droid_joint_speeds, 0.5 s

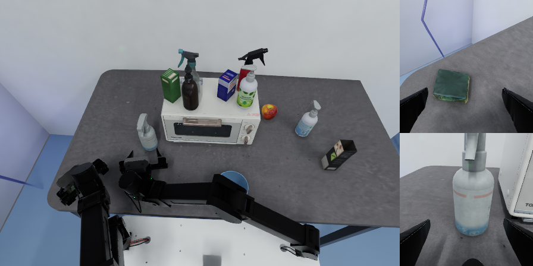R joints 77 154 117 13 66 21, 307 261 65, 97 14 -19, 14 -99 0, 92. L joints 30 40 12 -6 -20 -13, 191 476 80, 50 68 -54, 80 -60 0, 91. Camera -125 41 845, 56 1 -83, 3 -100 1

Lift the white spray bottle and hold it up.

[0.00, 0.00, 0.00, 0.00, 0.00, 0.00, 0.00, 0.04, -0.01, -0.10, 0.12, -0.04, -0.02, 0.00]
